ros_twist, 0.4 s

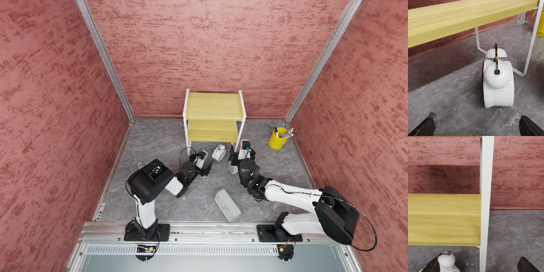R 339 -126 219, 100 1 -10, 1 -100 1, 69. L 350 40 91, 82 -54 -20, -57 -82 -10, 79. Camera -138 66 881, 64 -2 -77, 0 -100 2

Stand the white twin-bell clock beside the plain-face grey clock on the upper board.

right_twist: {linear: {x: -0.001, y: -0.001, z: 0.000}, angular: {x: 0.00, y: 0.00, z: 0.00}}
right_gripper: {position: 0.069}
left_twist: {linear: {x: 0.001, y: -0.011, z: -0.022}, angular: {x: 0.02, y: 0.03, z: -0.05}}
left_gripper: {position: 0.080}
